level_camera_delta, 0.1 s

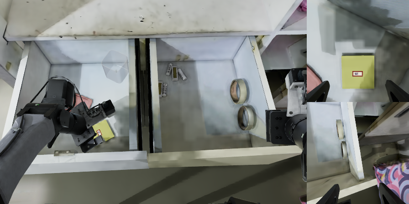R 316 460 166, 33 82 47, 94 -32 -11, 65. L -173 668 211, 32 93 19, 49 1 -87, 92. Camera 728, 2 91 42, 100 -2 0

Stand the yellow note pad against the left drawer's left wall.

R480492482511489519501 L500500499500500500501
